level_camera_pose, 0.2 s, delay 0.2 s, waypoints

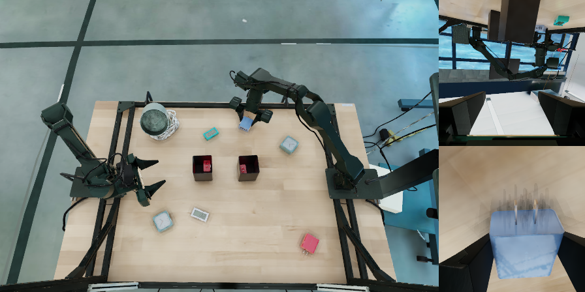R 131 1035 583, -14 94 -30, 90 0 -44, 48. L -204 874 292, 92 6 39, -40 14 91, 80. Camera 1056, 1 91 41, 100 -1 0
R533759396486594470590500456048 L449719323592506539460514591080

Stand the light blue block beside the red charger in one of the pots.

R533759396485594470590500457004
